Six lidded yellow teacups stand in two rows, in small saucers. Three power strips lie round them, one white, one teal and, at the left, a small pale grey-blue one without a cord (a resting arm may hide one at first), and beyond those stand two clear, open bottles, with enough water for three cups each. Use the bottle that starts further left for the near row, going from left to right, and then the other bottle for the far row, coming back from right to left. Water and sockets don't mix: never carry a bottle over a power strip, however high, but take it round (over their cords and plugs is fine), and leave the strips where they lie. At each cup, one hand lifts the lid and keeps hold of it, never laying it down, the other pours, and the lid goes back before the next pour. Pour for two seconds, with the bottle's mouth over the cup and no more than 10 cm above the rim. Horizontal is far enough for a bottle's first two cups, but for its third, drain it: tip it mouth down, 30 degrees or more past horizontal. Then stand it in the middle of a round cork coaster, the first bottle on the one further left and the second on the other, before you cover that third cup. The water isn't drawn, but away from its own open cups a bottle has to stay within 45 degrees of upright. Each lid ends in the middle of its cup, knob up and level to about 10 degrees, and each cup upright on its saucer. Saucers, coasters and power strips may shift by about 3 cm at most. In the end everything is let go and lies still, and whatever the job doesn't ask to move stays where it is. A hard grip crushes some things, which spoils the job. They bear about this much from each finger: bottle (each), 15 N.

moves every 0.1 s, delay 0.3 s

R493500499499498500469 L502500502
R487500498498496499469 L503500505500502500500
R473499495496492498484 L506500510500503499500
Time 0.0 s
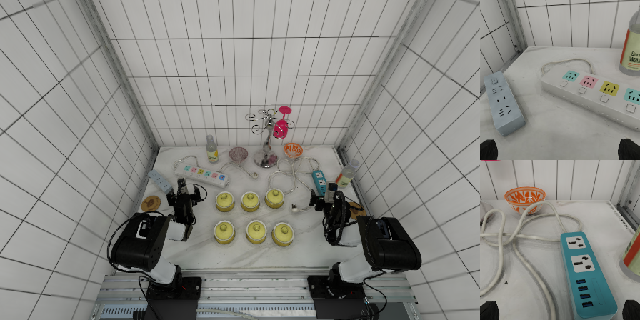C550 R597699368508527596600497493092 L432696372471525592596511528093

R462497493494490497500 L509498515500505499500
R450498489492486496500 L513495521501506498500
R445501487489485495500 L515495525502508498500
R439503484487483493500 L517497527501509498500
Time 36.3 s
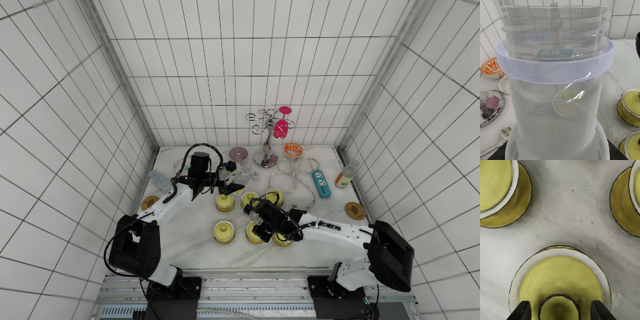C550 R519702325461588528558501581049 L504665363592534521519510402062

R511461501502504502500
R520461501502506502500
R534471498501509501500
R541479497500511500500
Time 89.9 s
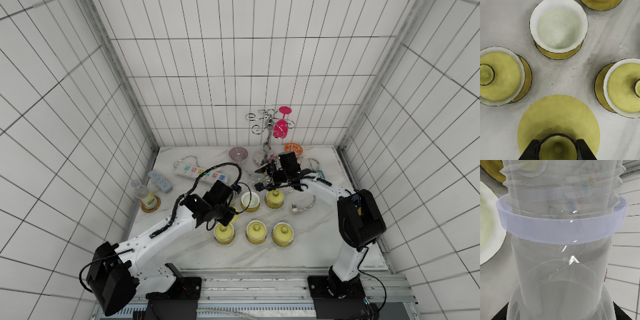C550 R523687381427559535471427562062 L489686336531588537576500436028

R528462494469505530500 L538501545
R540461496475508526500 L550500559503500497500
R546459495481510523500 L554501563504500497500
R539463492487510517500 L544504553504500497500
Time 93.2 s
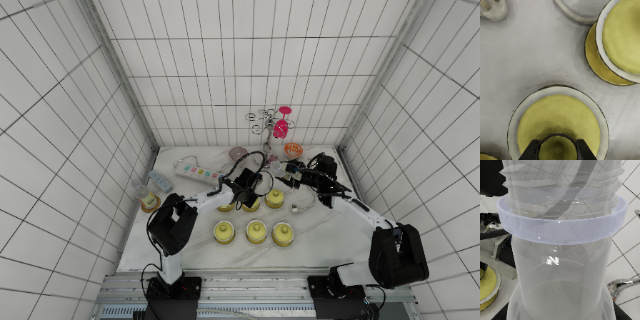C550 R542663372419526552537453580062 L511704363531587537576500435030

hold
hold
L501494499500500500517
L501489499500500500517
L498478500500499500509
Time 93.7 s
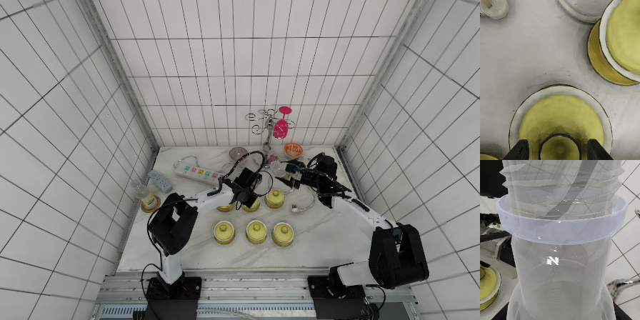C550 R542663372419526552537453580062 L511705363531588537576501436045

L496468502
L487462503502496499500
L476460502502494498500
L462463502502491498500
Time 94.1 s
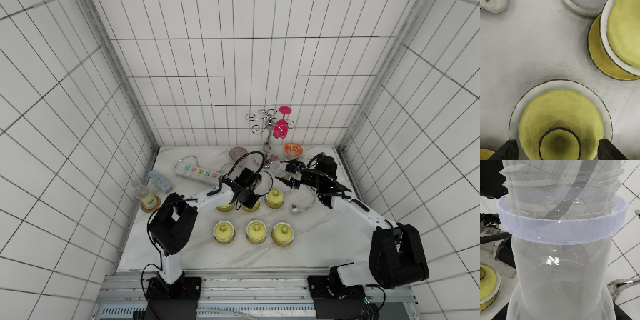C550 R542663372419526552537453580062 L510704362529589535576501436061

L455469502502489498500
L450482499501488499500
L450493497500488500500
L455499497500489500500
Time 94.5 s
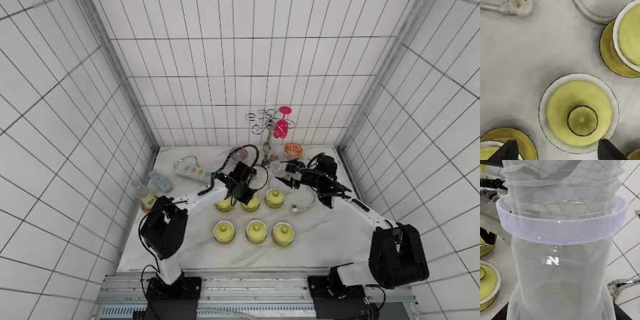C550 R542663372419526552537453580062 L503696364528588538580501440061

L459501498501490499500
L471505500502493498500
L481508502504495498500
L494509504505498497500
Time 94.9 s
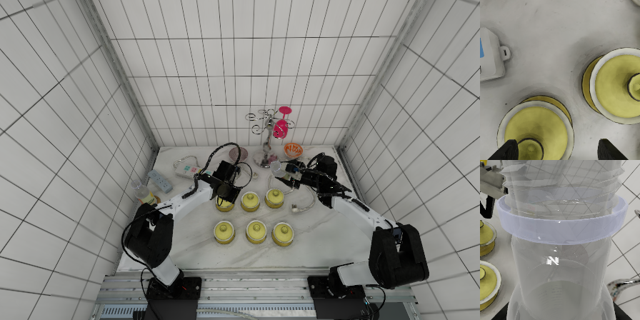C550 R542663372419526552537453580062 L487696363521589539587501451061

L501509505505499497500
L503504507506499497493
L503502508505500497493
L503500507504500497495
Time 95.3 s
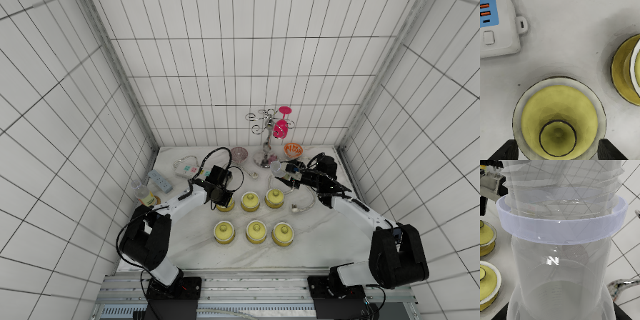C550 R542663372419526552537453580062 L479702361518591539590501456061

L502499505503500498500
L502499504
L501500502
L501500502
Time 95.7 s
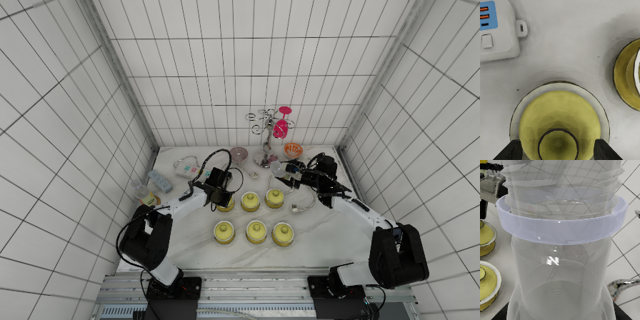C550 R542663372419526552537453580062 L480704362519589541590501456055

hold
hold
hold
hold
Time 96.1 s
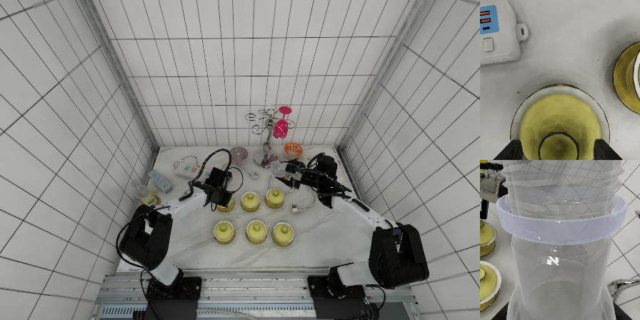C550 R542663372419526552537453580062 L480704363520588542590501456055

hold
hold
R496500502501501500500 L500500499500500500466
R492501503 L500500499500500500466
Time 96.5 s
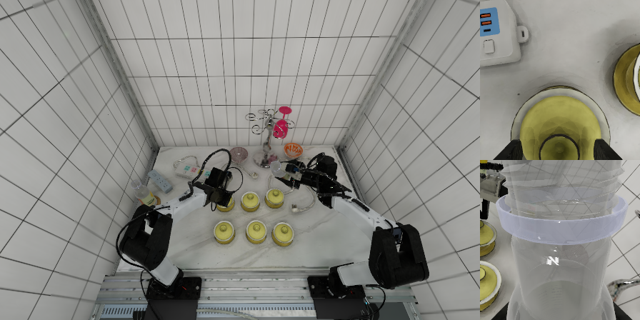C550 R542663372419526552537453580062 L480704363520588543590501456055

R483502505501503500500 L500499499500500500482
R477505507500504499500 L500499500500499500494
R470509509499505499500 L499497499500500500494
R466514512498506499500 L499495499499500501494
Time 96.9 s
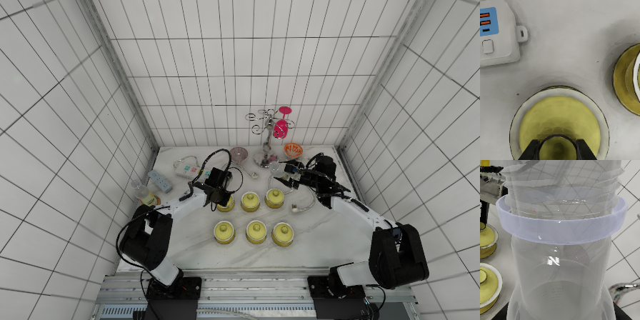C550 R540663372418525551535452580062 L480704363520588543590501456028

R461515514498507499500 L499484499499500501504
R458511515499508500500 L499474498
R456506515500509500500 L494462488
R455502517502509501500 L488454478
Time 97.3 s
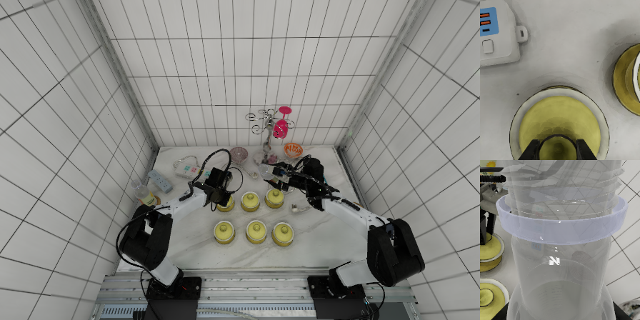C550 R530665370417526550534451581062 L480704363520588543590501456028

R456501517502509501500 L476453452
R456503516502509501500 L467458433
R461504514501509501500 L459473417
R463504512501508502500 L457484412497500502500
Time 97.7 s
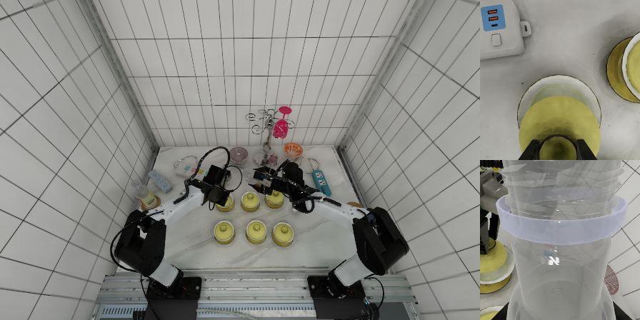C550 R512671369419530550533453582062 L478696359520589542590501456028

R472502511501507502500 L465493428496500503500
R478501511501506502500 L472498443495500503500
R488497512501506502500 L483502466495500503500
R493495513502505502500 L490504481496499503500
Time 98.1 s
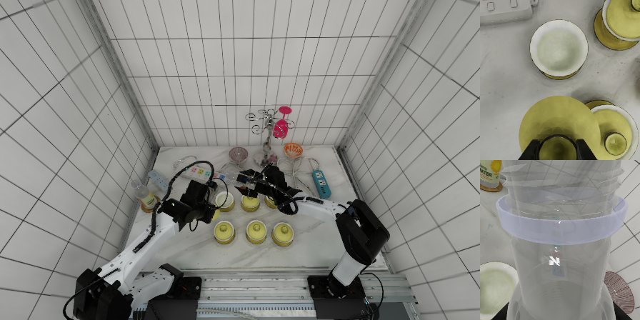C550 R499675368420532551533453582062 L467685336522586546590501456028

R497494513502505502500 L495503491497500502500
R497495512502504502500 L497501495
R497495511501504502500 L497499497
R497495511501503502500 L498499497
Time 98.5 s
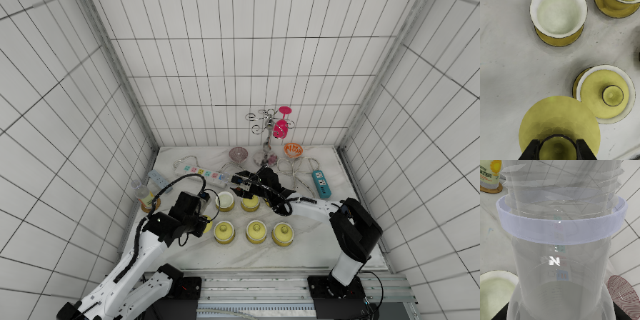C550 R495676368421532552534453581062 L462685326520588543590501456028

R497496509501503502500 L498499497
R499498506 L499498499
R500499503 L499498500
L499498500
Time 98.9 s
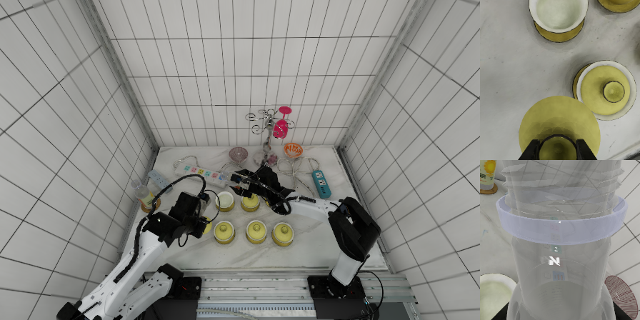C550 R494675370422531554536453580062 L462685325520589541590501456028

L500498501
hold
hold
hold
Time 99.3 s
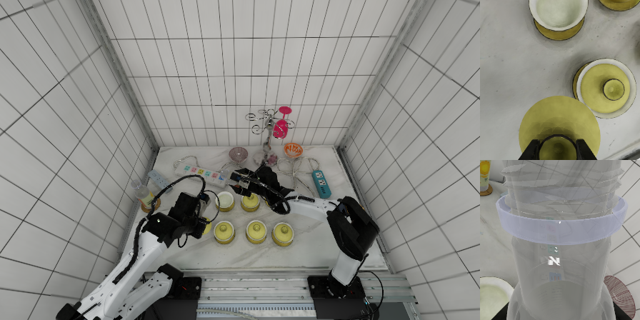C550 R494675371422530555538453580062 L461685324520589541590501456028

hold
R502507502505500493500
R504513504511501486500
R508523508519502473500
R512532509524503463500
R516535509525504457500
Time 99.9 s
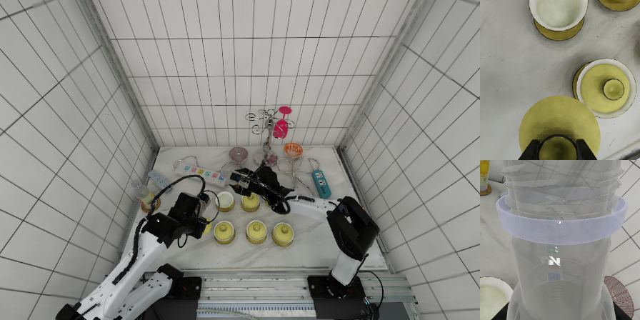C550 R494675371423530556538451578062 L461685324520589541590501456028

R520534509525505453500
R520527509524506453500
R520520508524507453500
R518512506523507454500
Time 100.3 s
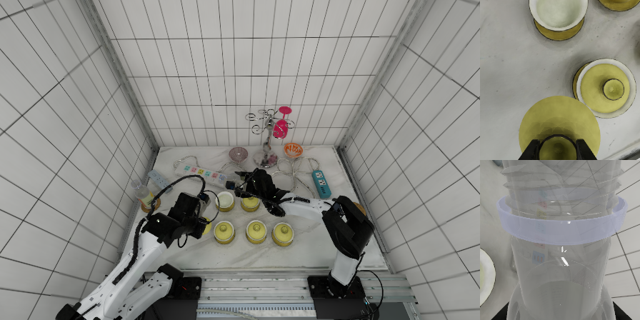C550 R497681374435538565521426564062 L461685324520589541590501456028

R517508504522507454500
R515503502520507455500
R514500500519508456500
R512498498518508459500
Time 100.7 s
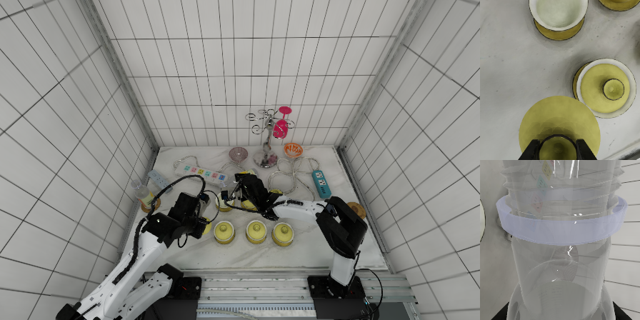C550 R499685375455543578490411544062 L461685324520589541590501456028

R511497497516508461500
R510497496514507465500
R508496496512507469500
R507497497509505475500
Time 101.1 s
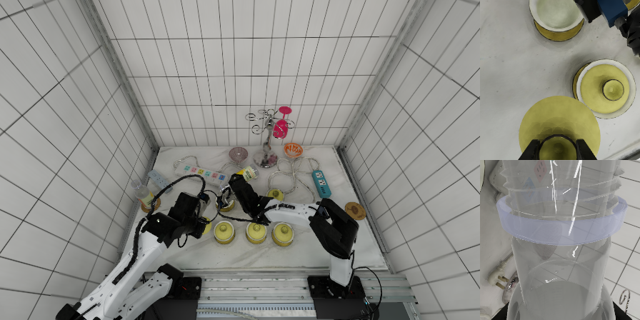C550 R499683375474539589460412527062 L461685324520589542590501456028

R505498497507504480500
R505499499504503487500
R505501499502502491500
R504501500501502494500
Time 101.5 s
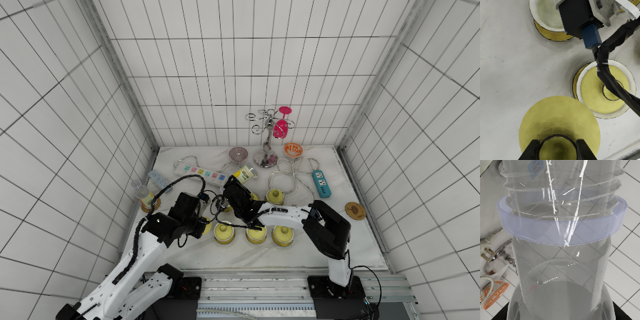C550 R498681373486533593440422519062 L461685324520589542590501456028

R504502499500501495500
R504503499500501495500
R504503499500501495500
R504503499500501495500
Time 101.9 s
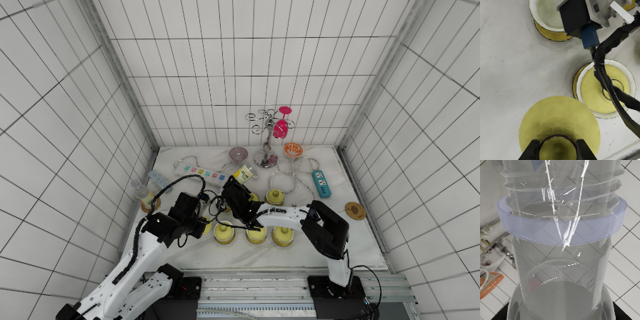C550 R498680373489531594437425518062 L461685324520589542590501456028

R504503499500501496500
R503504499500501497500
R502504498
R501504499
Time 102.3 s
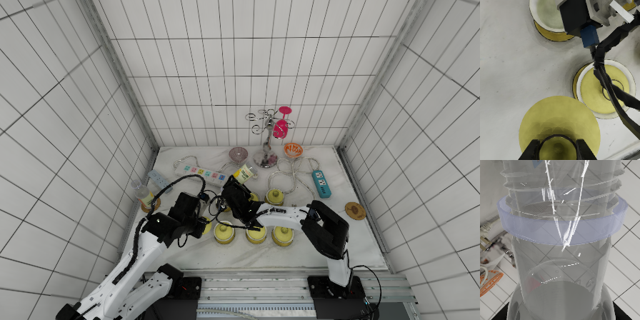C550 R499680373490531595436425518062 L461685325520589542590501456028

R501504499
R501504499
R501503499
R501502500
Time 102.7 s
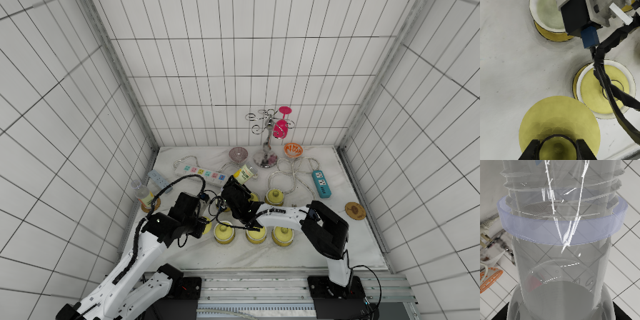C550 R499680373491530595435426518062 L461685325520589542590501456028

R501502500
R501502499
R501502500
R501502500
R501502499
hold
R501502500
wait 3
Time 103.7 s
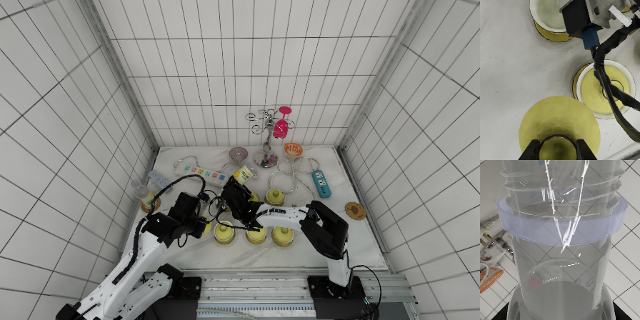C550 R499681373492531595434427518062 L461685325520589542590501456028

R498503498494498512500
R496507496489496523500
R497508496484494536500
R498501497480494545500
R499488501479495552500
R494479502478496555500
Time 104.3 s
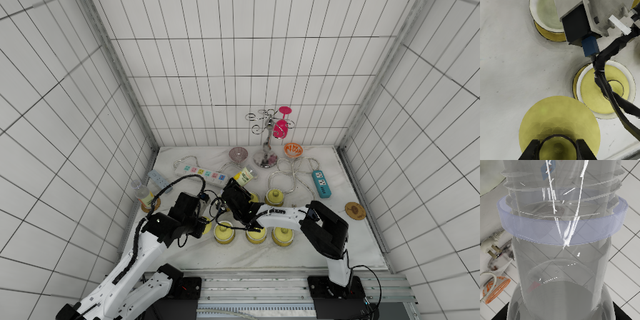C550 R498686372487536592440423522062 L461685325520589542590501456028

R488475499478495556500
R484474496477494556500
R480468494477493555500
R479460493477493555500
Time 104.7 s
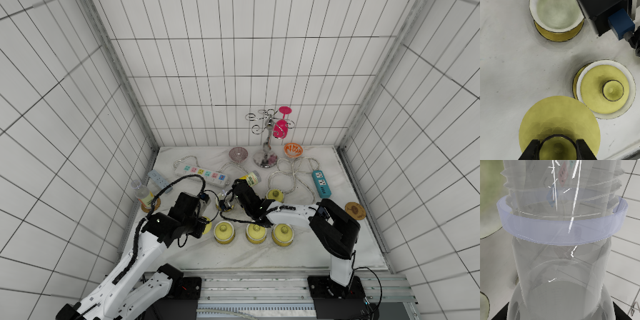C550 R501691372469547583474412540062 L461685325520589542590501456028

R478448494478494556500
R480441495479495555500
R490437497481498551500
R500435498483500547500
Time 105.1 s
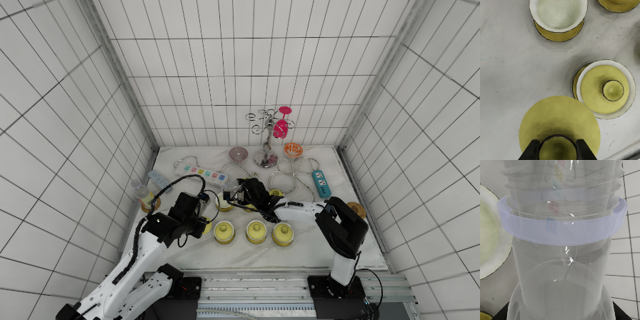C550 R499691371447547571513422561062 L461685325520589542590501456028

R514438497485503541500
R524440496486505537500
R536446493487508532500
R544451491488511529500
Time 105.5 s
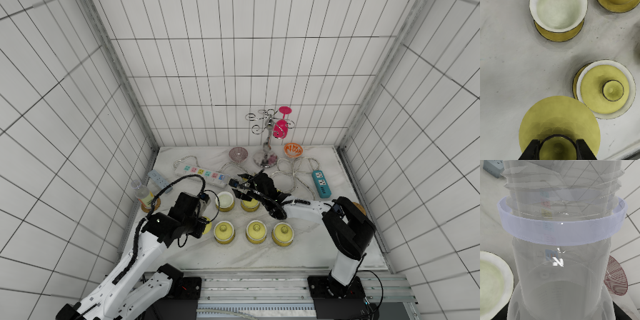C550 R498682371432536564543449574062 L461685325520589542590501456028

R553457489490514525500
R559461488491516522500
R567468487493519519500
R573474487493522517500
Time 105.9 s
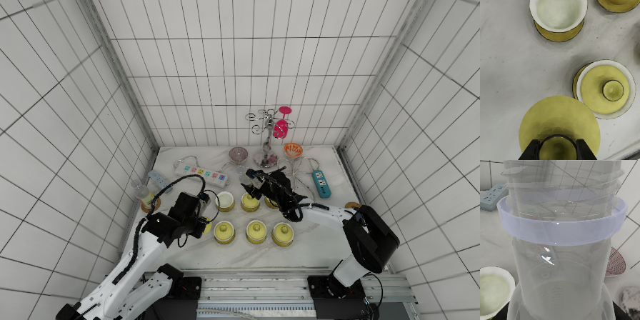C550 R510673369432528567562474574062 L461685325520589542590501456028

R578482486494525514500
R580486485495526512500
R583490485497528510500
R586493484498530509500
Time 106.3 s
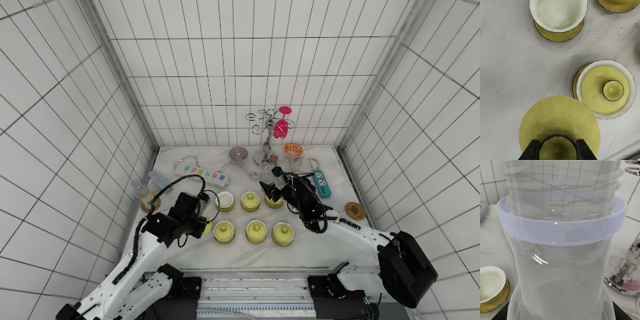C550 R528667364440524577577489563062 L461685325520589542590501456028

R586496485500532507500
R587498484502533506500
R586500485503534505500
R586500486505535504500
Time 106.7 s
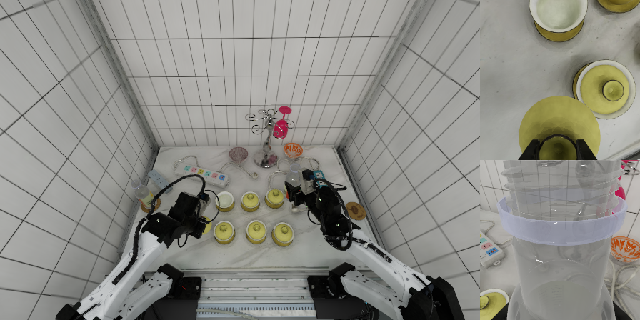C550 R557664359467522592594500534062 L461685325520589542590501456028

R583499488506536503500
R582497488507537502500
R579493491510537501500
R578486493514537500500
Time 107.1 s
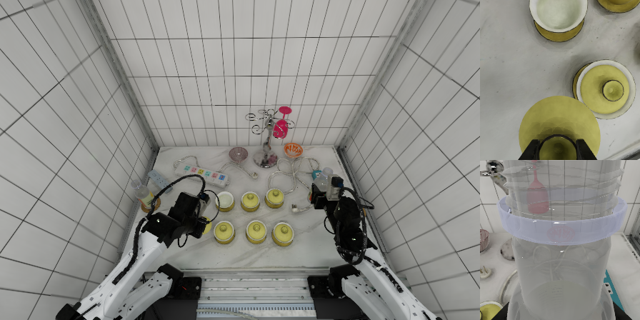C550 R585666355502519598600503497062 L461685325520589542590501456028

R574484496515537499500
R571486498514536498500
R565488499515534498500
R562489499516532497500
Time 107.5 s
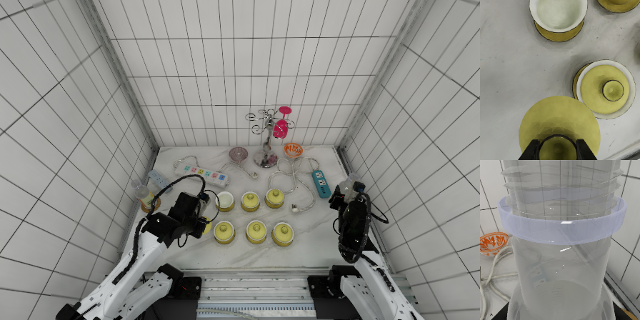C550 R610670353540518590591502459062 L461685325520589542590501456028

R554489499517529496500
R548489501517526495500
R538490503517521494500
R531490505517517494500
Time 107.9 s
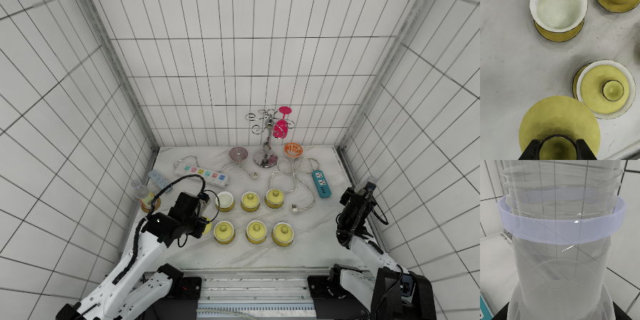C550 R629678354569518570572499430062 L461685325520589542590501456028

R520491506517511495500
R512494505515506496500
R507497504513503496500
R505502502511502497500
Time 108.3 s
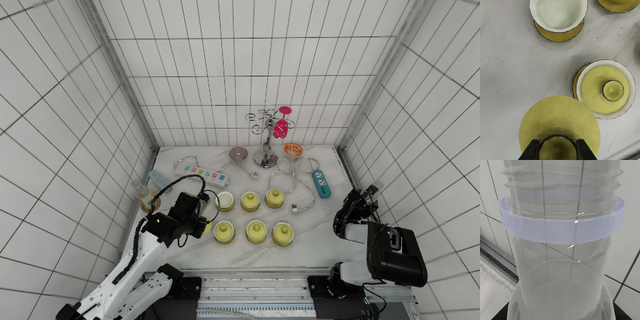C550 R640688355582516555556497417062 L461685325520589542590501456028

R504505500508501498500
R504504499507501498500
R504499500507501498500
R504498500506501499500
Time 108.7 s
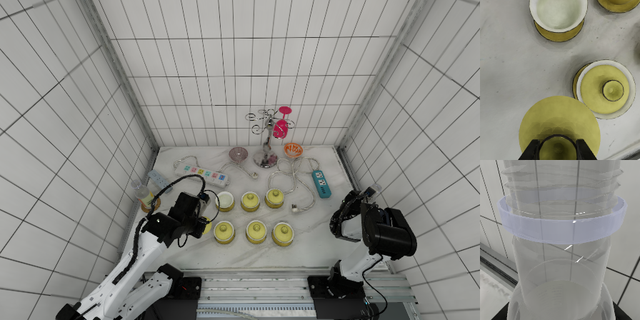C550 R641694356584513553554499416062 L461685325520589542590501456028

R503499500504501499500
R503502499
R503502499
R502502499
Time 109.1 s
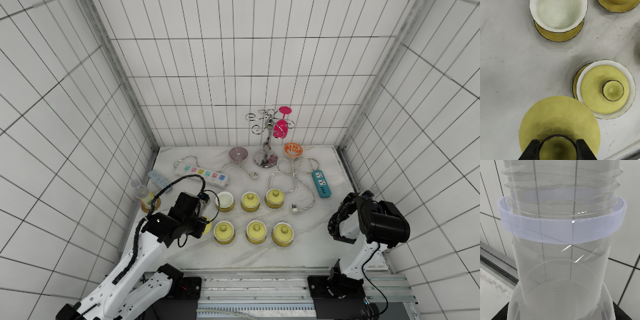C550 R641697356584511553554500416062 L461685325520589542590501456028

R502502500
R501502500
R501502500
R501502500
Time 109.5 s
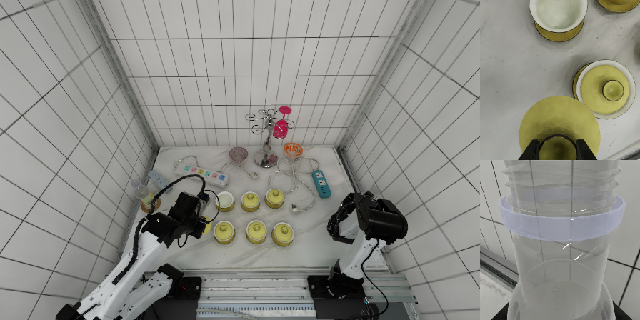C550 R642697356585509553553502415062 L461685325520589542590501456028

R501502500
R501502500
R501502500
R501502500
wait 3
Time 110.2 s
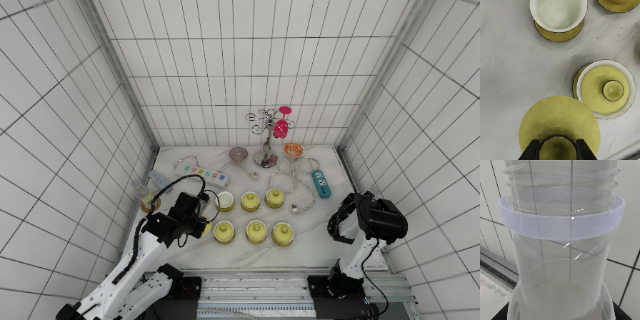C550 R642697356585509553553502415062 L461685325520589542590501456028

hold
R500502500499499501530
R500502500499500501530
R499499500500500500517
R499495501
